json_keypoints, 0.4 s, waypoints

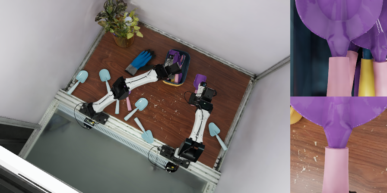R 373 -242 151, 34 21 -92, 21 -97 -15, 23. L 475 -17 110, 49 -2 -87, 18 -98 12, 22. Camera -36 -100 1482, 20 10 -97, 46 -89 0
{"right": {"points": [332.7, -267.7, 261.6, 368.5, -221.8, 154.5, 377.5, -263.1, 148.3]}, "left": {"points": [415.9, -14.7, 214.2, 478.5, -37.3, 112.1, 470.8, 4.2, 107.0]}}

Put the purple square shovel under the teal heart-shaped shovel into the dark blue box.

{"right": {"points": [332.5, -268.1, 261.5, 369.1, -225.2, 154.0, 376.8, -260.6, 148.7]}, "left": {"points": [420.6, -16.5, 198.4, 482.2, -47.8, 96.1, 471.7, 9.2, 88.9]}}
